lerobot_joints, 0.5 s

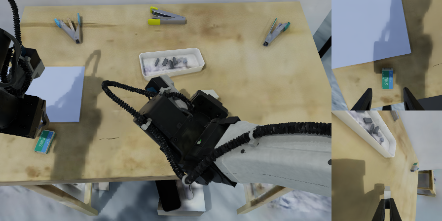R joints 54 110 56 -6 55 -11, 339 -77 55, 83 -25 -50, 32 -52 79, 7. L joints -11 80 52 -47 0 0, 275 257 81, 25 -5 -97, -18 -98 0, 44. Camera 57 5 555, 45 0 -89, 0 -100 1
{"right_j1.pos": 54.0, "right_j2.pos": 109.6, "right_j3.pos": 56.0, "right_j4.pos": -6.3, "right_j5.pos": 54.8, "right_j6.pos": -11.0, "right_grip.pos": 8, "left_j1.pos": -11.0, "left_j2.pos": 80.0, "left_j3.pos": 51.9, "left_j4.pos": -47.2, "left_j5.pos": 0.1, "left_j6.pos": -0.2, "left_grip.pos": 47}

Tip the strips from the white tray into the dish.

{"right_j1.pos": 54.0, "right_j2.pos": 111.8, "right_j3.pos": 56.2, "right_j4.pos": -5.9, "right_j5.pos": 52.4, "right_j6.pos": -10.0, "right_grip.pos": 4, "left_j1.pos": -11.1, "left_j2.pos": 78.3, "left_j3.pos": 52.8, "left_j4.pos": -47.7, "left_j5.pos": -0.2, "left_j6.pos": -0.2, "left_grip.pos": 48}
